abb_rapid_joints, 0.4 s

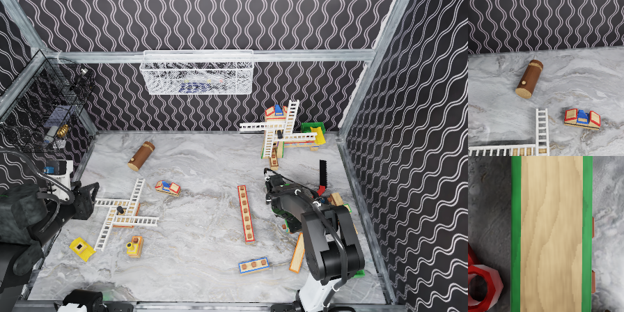R joints 13 98 55 -48 35 92, 288 -341 46, 10 -56 -82, -98 -18 1, 44. L joints 1 42 62 -45 1 0, 251 280 339, 90 -9 -43, -9 -100 1, 45. Camera -101 -108 914, 62 1 -79, 1 -100 -1
T_ROB_R: MoveAbsJ [12.7,98.2,55.3,-48.0,35.1,92.3], vmax, fine, tool0;
T_ROB_R: g_MoveTo 44.1;
T_ROB_L: MoveAbsJ [1.2,41.5,61.6,-45.1,0.9,0.2], vmax, fine, tool0;
T_ROB_L: g_MoveTo 45.4;

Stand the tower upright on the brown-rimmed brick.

T_ROB_R: MoveAbsJ [12.7,97.0,56.6,-50.4,35.3,92.3], vmax, fine, tool0;
T_ROB_R: g_MoveTo 0.0;
T_ROB_L: g_MoveTo 45.7;
